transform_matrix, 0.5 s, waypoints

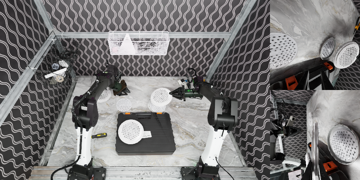R 456 -198 137, 20 92 -33, 3 -35 -94, 12. L 468 100 137, 15 -61 -78, 21 -75 63, 25. Camera -123 48 879, 64 0 -77, 0 -100 0
right matrix: 0.979 0.027 0.204 0.456 -0.182 -0.347 0.920 -0.198 0.095 -0.937 -0.335 0.137; gripper: 0.012
left matrix: 0.966 0.206 0.153 0.468 0.256 -0.748 -0.613 0.100 -0.012 0.631 -0.775 0.137; gripper: 0.025

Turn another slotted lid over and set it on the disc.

right matrix: 0.984 -0.087 0.157 0.440 -0.177 -0.339 0.924 -0.196 -0.027 -0.937 -0.349 0.130; gripper: 0.000
left matrix: 0.965 0.214 0.152 0.468 0.261 -0.745 -0.614 0.099 -0.018 0.632 -0.775 0.136; gripper: 0.024
